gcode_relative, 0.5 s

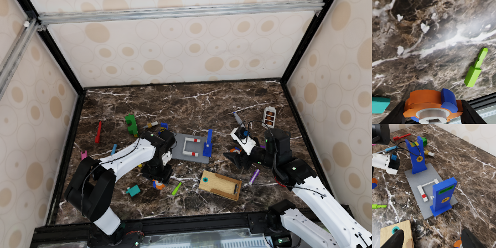R 238 -146 199, 56 64 -52, 75 -66 0, 63. L 179 134 60, -22 -3 -97, -40 -91 12, 61. Camera -113 46 927, 54 -4 -84, -7 -100 0

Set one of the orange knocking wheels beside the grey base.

T1 G91 G1 X0.0 Y0.0 Z0.0 A0.0 B0.0 C0.0 S63.6
T2 G91 G1 X26.2 Y-52.4 Z16.1 A-24.9 B-13.3 C-11.7 S20.5
